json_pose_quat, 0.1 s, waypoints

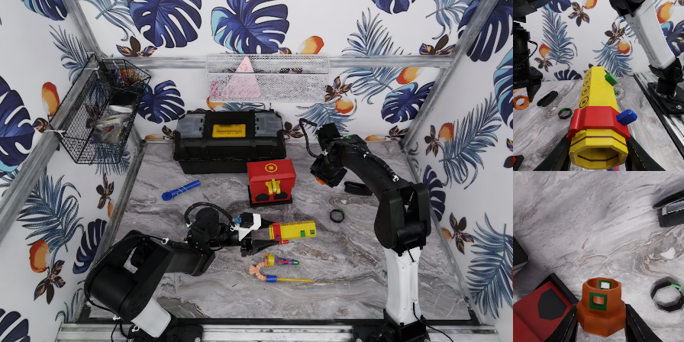R 476 -166 115, 29 3 -96, -56 -80 -20, 43. L 233 15 185, 8 -100 -4, -99 -8 -9, 48. Camera -122 54 900, 63 1 -78, 1 -100 0
{"right": {"position": [0.476, -0.166, 0.115], "rotation": [0.060, -0.939, 0.309, -0.137], "gripper": 0.043}, "left": {"position": [0.233, 0.015, 0.185], "rotation": [0.447, 0.506, -0.512, 0.530], "gripper": 0.048}}

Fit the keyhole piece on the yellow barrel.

{"right": {"position": [0.439, -0.150, 0.161], "rotation": [0.052, -0.977, 0.087, -0.185], "gripper": 0.000}, "left": {"position": [0.234, 0.014, 0.178], "rotation": [0.445, 0.510, -0.513, 0.528], "gripper": 0.038}}
